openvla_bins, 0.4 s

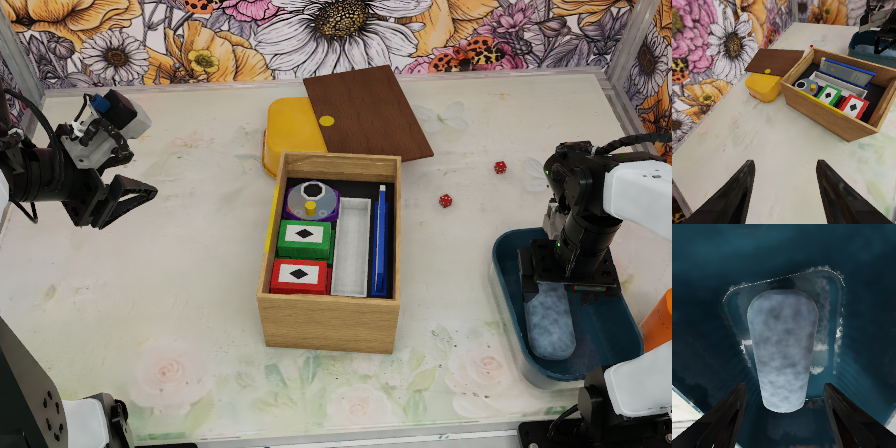R 310 102 877, 0 63 78, 100 5 -5, 78. L -244 -59 752, 58 -6 81, 58 74 -36, 60. Camera 813, 0 -61 -79

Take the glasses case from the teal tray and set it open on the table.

128 135 134 127 128 127 219 128 128 128 128 128 128 167
